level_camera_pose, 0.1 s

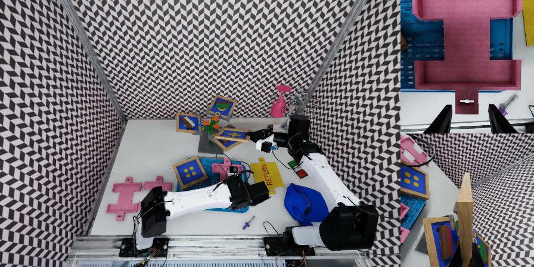R 191 585 457, -93 18 31, 1 -85 53, 9. L 114 752 270, 1 92 40, 100 3 -8, 45. Camera 905, -1 78 63, 100 1 0
R548646364407518531501415553009 L528688318501592540600503492045

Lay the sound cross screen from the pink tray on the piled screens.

R548646364407518531501415553000 L526683318504592540599500489046
